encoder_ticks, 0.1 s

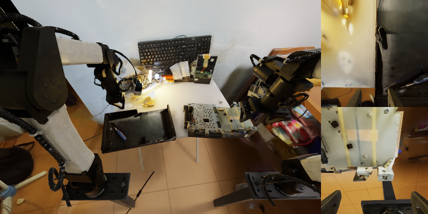R joints 13 76 55 -70 0 18, 198 -266 115, -1 0 -100, -9 -100 1, 94. L joints -3 100 71 -60 8 76, 314 271 86, 1 -13 -99, -98 -19 1, 34. Camera -90 91 529, 65 1 -76, 0 -100 -1
2193,2909,2673,1254,2050,2251,94,2012,3189,2861,1366,2136,2910,34

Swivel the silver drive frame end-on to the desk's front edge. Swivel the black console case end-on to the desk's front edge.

2197,2917,2631,1300,2050,2253,94,2008,3200,2826,1416,2137,2903,33
